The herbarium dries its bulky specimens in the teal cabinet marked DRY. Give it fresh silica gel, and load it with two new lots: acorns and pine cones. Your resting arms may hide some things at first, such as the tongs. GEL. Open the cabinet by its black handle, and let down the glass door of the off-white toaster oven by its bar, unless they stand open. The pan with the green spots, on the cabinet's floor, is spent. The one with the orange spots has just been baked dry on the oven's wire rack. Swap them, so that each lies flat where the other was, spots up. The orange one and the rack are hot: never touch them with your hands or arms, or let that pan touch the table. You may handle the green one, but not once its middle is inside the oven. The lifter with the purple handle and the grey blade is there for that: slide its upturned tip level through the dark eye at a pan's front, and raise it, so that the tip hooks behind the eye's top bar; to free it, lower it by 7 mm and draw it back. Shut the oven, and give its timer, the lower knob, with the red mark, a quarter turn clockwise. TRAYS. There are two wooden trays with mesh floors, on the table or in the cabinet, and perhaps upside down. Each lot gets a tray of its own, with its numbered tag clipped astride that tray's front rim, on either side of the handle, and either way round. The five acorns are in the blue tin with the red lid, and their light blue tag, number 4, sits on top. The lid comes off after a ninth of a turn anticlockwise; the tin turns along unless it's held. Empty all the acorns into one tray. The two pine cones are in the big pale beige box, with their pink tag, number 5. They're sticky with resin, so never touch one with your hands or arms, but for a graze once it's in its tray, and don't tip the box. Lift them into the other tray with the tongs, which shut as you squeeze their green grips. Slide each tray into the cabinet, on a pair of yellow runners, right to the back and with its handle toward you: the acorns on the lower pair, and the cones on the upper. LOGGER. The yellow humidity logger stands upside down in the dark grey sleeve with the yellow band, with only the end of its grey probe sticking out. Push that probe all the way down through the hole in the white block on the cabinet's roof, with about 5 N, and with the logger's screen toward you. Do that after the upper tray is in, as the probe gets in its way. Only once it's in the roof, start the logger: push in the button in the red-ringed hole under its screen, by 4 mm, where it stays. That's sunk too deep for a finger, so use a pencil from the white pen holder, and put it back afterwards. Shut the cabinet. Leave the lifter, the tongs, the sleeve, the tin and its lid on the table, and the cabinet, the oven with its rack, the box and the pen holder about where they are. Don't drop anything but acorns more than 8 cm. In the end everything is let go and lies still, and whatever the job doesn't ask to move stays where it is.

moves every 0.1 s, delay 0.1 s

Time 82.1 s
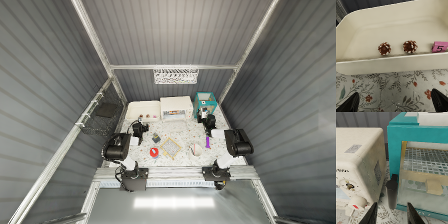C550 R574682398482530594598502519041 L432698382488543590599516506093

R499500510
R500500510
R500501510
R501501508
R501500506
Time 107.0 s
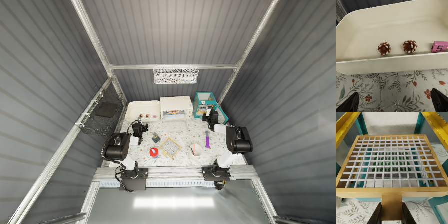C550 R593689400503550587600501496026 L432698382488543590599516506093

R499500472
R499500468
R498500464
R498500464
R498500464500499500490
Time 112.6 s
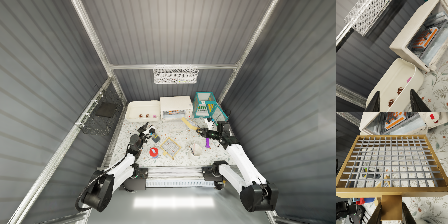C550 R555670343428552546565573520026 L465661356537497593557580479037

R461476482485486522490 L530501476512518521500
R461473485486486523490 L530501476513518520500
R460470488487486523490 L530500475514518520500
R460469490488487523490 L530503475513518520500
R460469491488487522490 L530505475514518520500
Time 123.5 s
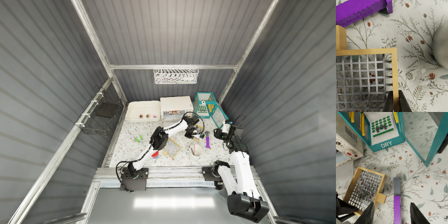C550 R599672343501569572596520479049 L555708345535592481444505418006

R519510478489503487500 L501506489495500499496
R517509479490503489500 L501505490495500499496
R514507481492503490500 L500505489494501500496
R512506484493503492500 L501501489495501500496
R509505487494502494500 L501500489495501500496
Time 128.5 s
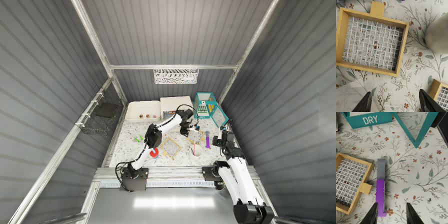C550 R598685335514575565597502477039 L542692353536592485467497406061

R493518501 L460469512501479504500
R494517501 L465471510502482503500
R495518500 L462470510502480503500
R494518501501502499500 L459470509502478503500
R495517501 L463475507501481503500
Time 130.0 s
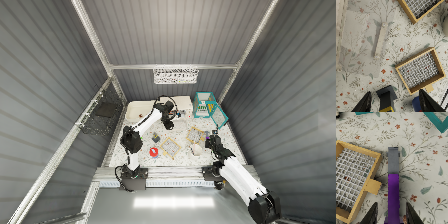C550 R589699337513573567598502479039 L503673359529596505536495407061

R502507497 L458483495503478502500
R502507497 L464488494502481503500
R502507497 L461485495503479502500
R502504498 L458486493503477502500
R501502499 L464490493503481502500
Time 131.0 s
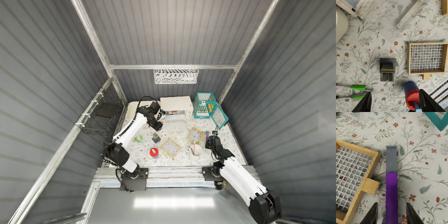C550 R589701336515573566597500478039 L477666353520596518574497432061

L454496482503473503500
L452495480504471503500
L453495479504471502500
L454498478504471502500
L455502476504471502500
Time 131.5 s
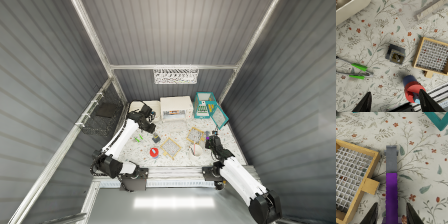C550 R589701336515573566597500478039 L463664346514596525591498458061

L457504475504471503500
L469502483503478503500
L472502485503479503500
L473504486503481502500
L471506484503481502500
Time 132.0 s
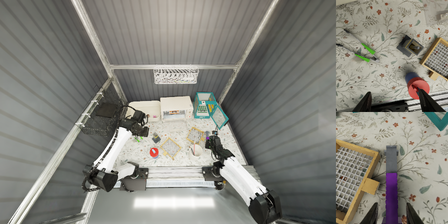C550 R589701336515573566597500478039 L450666338505596529599499486061

L477502488504485503500
L481501490503487503500
L483503491502488503500
L482504490502489503500
L483504490503489503500
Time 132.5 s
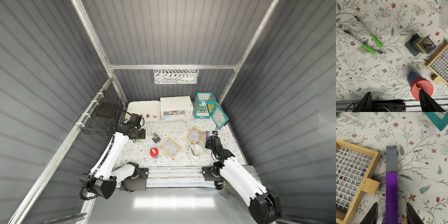C550 R589701336515573566597500478039 L445667334502595531600498499061

L483503491503490503500
L484503492503491503500
L484502493502491503500
L485502494502492503500
L487502495502493503500
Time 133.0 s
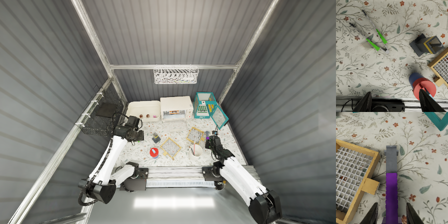C550 R589701336515573566597500478039 L442668332499595532600498508061

L489502496502495504500
L491501497502496504500
L491500498502497504500
L492500498502497503500
L492501497501498503500
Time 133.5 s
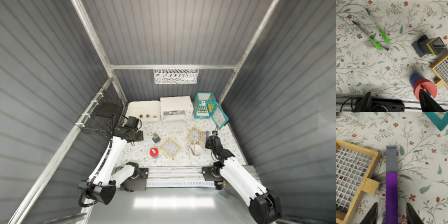C550 R589701336515573566597500478039 L441668331498594533599498511061

L493500498501498503500
L495500499
L497500500
hold
hold
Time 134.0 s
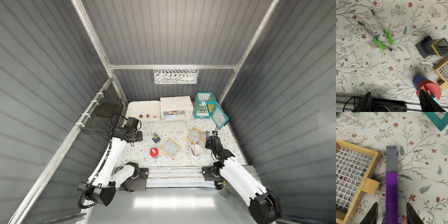C550 R589701336515573566597500478039 L439668331494594534599501513061

hold
hold
R501509504
R502515508
R502519510
R501514512
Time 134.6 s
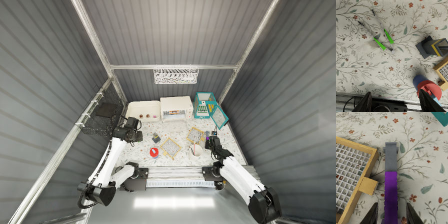C550 R590705336515575564597499478039 L439668331494594534599501513061

R499506514504499502500
R498502514505499502500
R499502512505500502500
R499501509504500501500
R500501508503500501500
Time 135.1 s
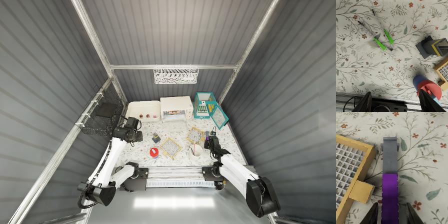C550 R590710339515575564598500478039 L439668331494594534599501513061

R500502509
R500504508
R500503507
R500500505
R500497505
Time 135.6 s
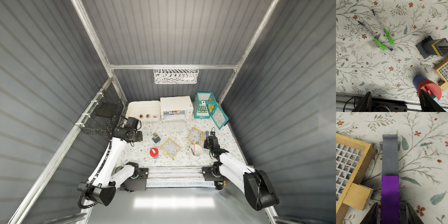C550 R591712340515575564598499478039 L439668331494594534599501513061

R499497504
R500498503
R500498502
hold
hold
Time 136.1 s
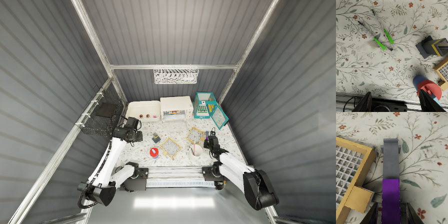C550 R590712341514574565598500478039 L439668331494594534599501513061

hold
R500500501500500500461
R500500501500500500461
R500500500500500500480
R500500500500500500479
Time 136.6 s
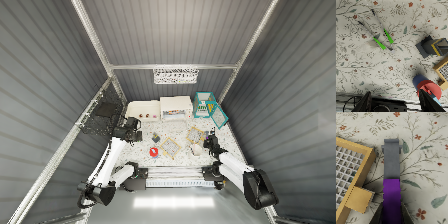C550 R590712341514574566598501478022 L439668331495594534599501513061

R500500500500500500479
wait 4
R500477504
R501454507500499500490
R501443527500496500490
R502446543500493500490
R501474545496491499490
R498493543495489499490
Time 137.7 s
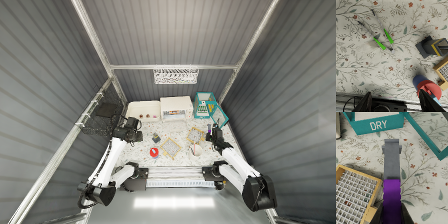C550 R593695353513574566598501479022 L439668331495594534599501513061

R495495544499488500490
R495487538504490500490
R496487543506491500490
R496492544506492500490
R497498547505492501490
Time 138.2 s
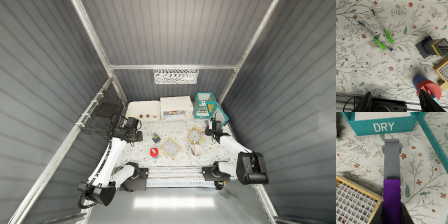C550 R593697364508578563599500488022 L439668331495594534599501513061

R497497542506493501490
R498491538507495501490
R497488534507496500490
R497487531507497500490
R498489523505498500490
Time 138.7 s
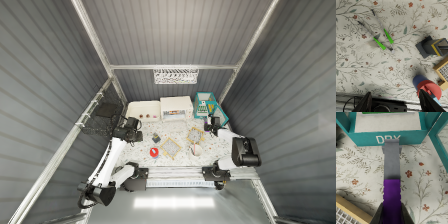C550 R593700377504577564600500494022 L439668331495594534599501513061

R498490520504498500490
R498491518504498501490
R498491519504499501490
R498492518504499501490
R498492518503499500490
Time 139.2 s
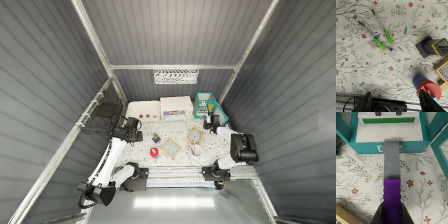C550 R593700381503577564600500495022 L439668331495594534599501513061

R498491519504499500490
R498491516504499500490
R498492513503499501490
R498492510503499501490
R498491510503499501490
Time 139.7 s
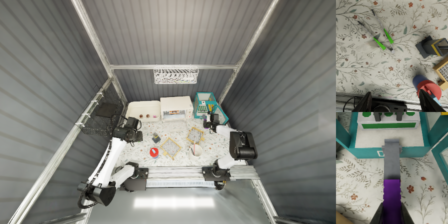C550 R593700383503576565600500495022 L439668331495594534599501513061

R498492509503499500490
R499492508
R499493507
R499496505
R499496505
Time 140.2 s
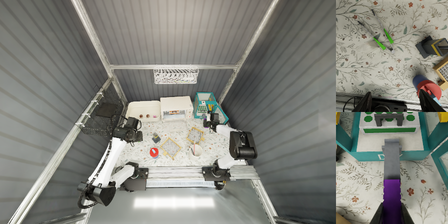C550 R593699385503576565600500495022 L439668331495594534599501513061

R499496504
R499496504
R499496504
R499496504
R499496504
R499496504
R499496504
R500496504
R497496510
R495496515502499501490
R495495520
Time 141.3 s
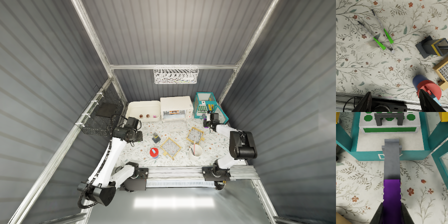C550 R593699385502577564600500496022 L439668331495594534599501513061

R495493523504499500490
R496489524506500500490
R497487526508500500490
R497486527509500500490
R497486527510500500490
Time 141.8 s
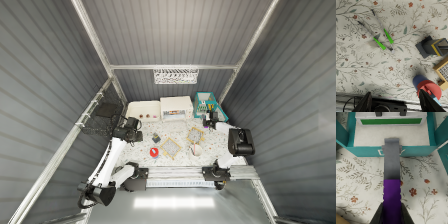C550 R592701386502581559600501496022 L439668331495594534599501513061

R497485529511500500490
R497485530511500500490
R497485530511500500490
R497484528511500500490
R497484525511500500490
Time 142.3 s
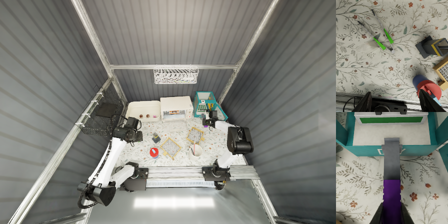C550 R592702389502581558600501496022 L439668331495594534599501513061

R497484523511500500490
R497484523511500500490
R497484523511500499490
R497484523511500499490
R497484523511500500490
R497484523511500500490
R497484523511500500490
R497484523511500500490
R497484523511500500490
R497484523511500500490
R497484523511500499490
R500500500500500500490
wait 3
R500496499502500500490
R500492497503500499490
R499488495504500499490
R499485493506501499490
R499482491507501499490
R498480489507501499490
R498487489504501499490
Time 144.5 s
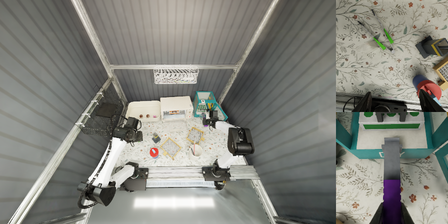C550 R592698389501578562600501496022 L439668331495594534599501513061

R499495488
R500507482496501499490
R501514479493501499490
R500515478492501499490
R500515478492501499490
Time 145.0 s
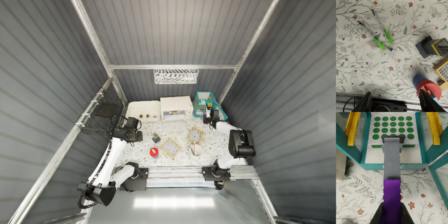C550 R592693391501572569600501497022 L439668331495594534599501513061

R501513481493501499490
R501509486494501499490
R501505491496501499490
R501503495
R501502498
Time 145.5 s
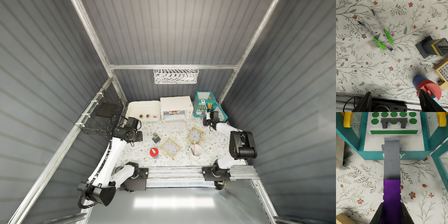C550 R591696387501576565600501497022 L439668331495594534599501513061

R502501499
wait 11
R502501504
R504501508500501501490
R504501509
R503502512
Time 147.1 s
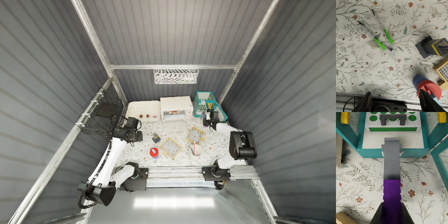C550 R592696386502577564600500496022 L439668331495594534599501513061

R502502514
R501502515
R501502516
R501502517
R500502516
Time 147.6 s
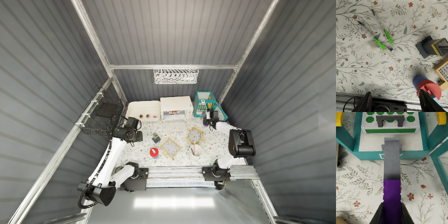C550 R592697388503577563600500495022 L439668331495594534599501513061

R500501513
R500499510
R500499509
R500499509
R500499509
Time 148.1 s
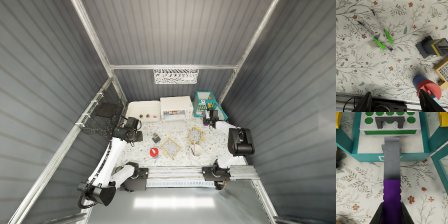C550 R592698390503577563600500495022 L439668331495594534599501513061

R500499508
R500500505
R499500502
hold
hold
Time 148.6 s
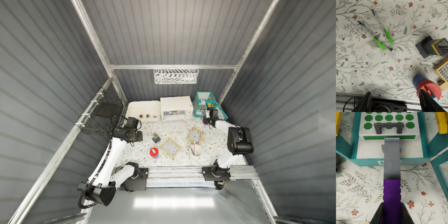C550 R593697392503577564600500495022 L439668331495594534599501513061

hold
R496501504
R494503508501498500490
R494503508
R496502507
R496500508
R496499507
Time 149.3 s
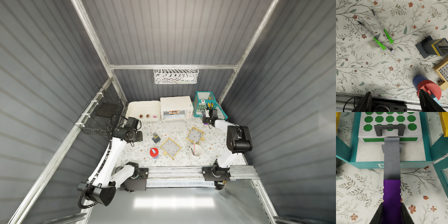C550 R593698394502577564600501496022 L439668331495594534599501513061

R496499507
R496501506
R496501505
R496501505
R496501505
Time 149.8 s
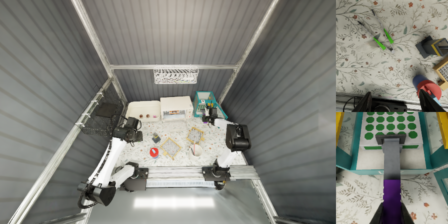C550 R593698398502576565600501496022 L439668331495594534599501513061

R496501504
R496502501
R496503498
R496503497
R496503497
R496503497
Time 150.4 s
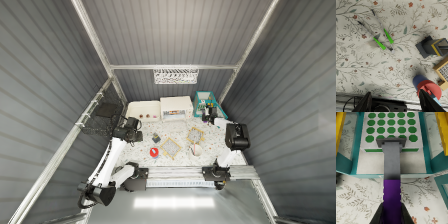C550 R592697400502575566600501496022 L439668331495594534599501513061

R498503498
R499503498
R500502499
hold
hold
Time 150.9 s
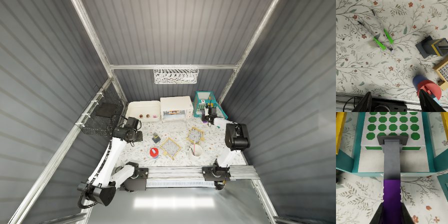C550 R592698399502576565600501496022 L439668331495594534599501513061

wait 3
R503500502
R505500503499501500490
R505500503
R505499502
R504500500
R504500500
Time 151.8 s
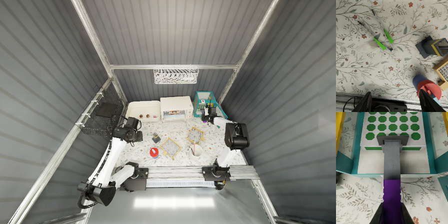C550 R592698400502577564600501497022 L439668331495594534599501513061

R504500500
R504500500
R503500500
R503499500
R503499500
R502500500
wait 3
R500494500
R500488500
R500482501
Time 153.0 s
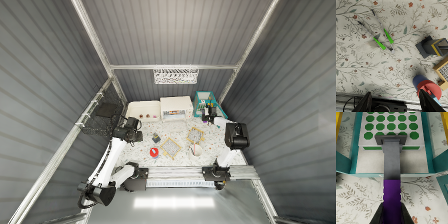C550 R592698400502577564600501496022 L439668331495594534599501513061

R500478500
R500480499
R500484498
R500486498
R500486499
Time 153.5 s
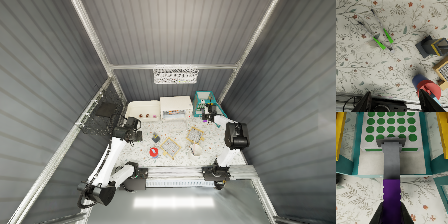C550 R592696400502578562600501496022 L439668331495594534599501513061

R500485500503500500490
R500485500504500500490
R500486501504500500490
R500491501
R500496501
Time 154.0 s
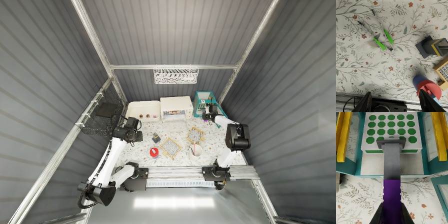C550 R592693400502577563600501496022 L439668331495594534599501513061

hold
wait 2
R499500486
R498500471
R498500472
R497499471
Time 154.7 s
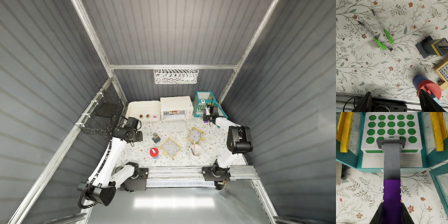C550 R592693394502577563600501496022 L439668331495594534599501513061

R496500470
R497504473
R497504470
R497503468
R498505472
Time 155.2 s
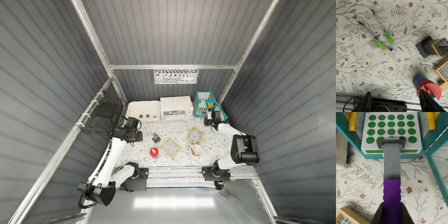C550 R592691381502576565600501496022 L439668331495594534599501513061

R498504470498500500490
R497505467
R498509469497500500490
R497510464496500500490
R497510463496500500490
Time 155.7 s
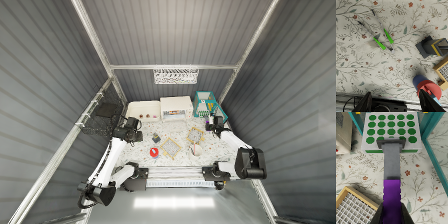C550 R592689370502574567600501496022 L439668331495594534599501513061

R498511467496500500490
R499511464496500500490
R501513461495500500490
R501515459494500500490
R504518458494498500490
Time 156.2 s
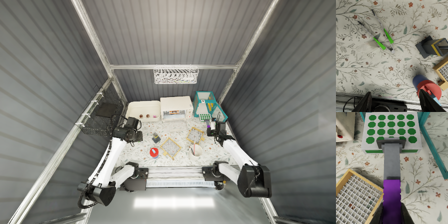C550 R592689356502574568600501496022 L439668331495594534599501513061

R507522457494497500490
R507525459493496500490
R504526486493495501490
R502526512493493501490
R500522521495494502490
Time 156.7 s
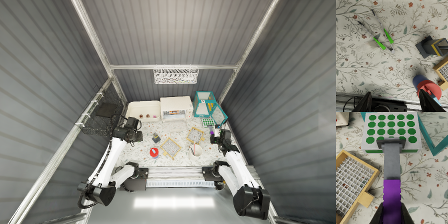C550 R596695346503576565600499497022 L439668331495594534599501513061

R499520519499495501490
R498512518505496501490
R498510515505497501490
R498518507
R497519504
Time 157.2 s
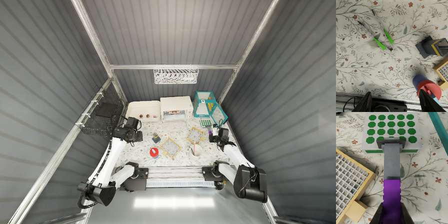C550 R597701351500577563600500500022 L439668331495594534599501513061

R497518503
R497517502
R497514502
R497513502
R497515501
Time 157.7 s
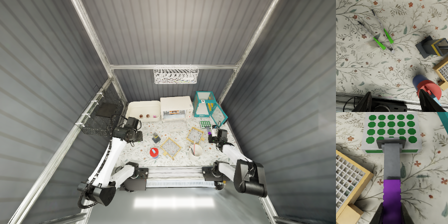C550 R597706351500577564600500500022 L439668331495594534599501513061

R497515500
R497516500
R496513500
R496511499
R496509498
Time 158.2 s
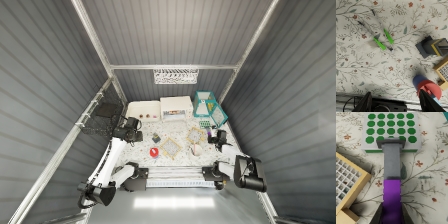C550 R597709352500576565600500500022 L439668331495594534599501513061

R496510496497499501490
R496510496497499501490
R496510496497499502490
R497509496497499501490
R497507496497499501490
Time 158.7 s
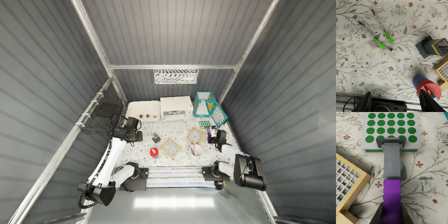C550 R597710352500576565600500500022 L439668331495594534599501513061

R498505496
R498503497
R498503497
R499503497
R499503497
R499502498
R499502498
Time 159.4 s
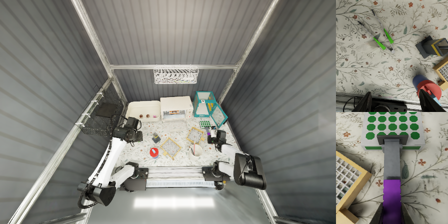C550 R597711352499576564600500500022 L439668331495594534599501513061

hold
hold
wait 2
R500500496
R500500493
R500500493
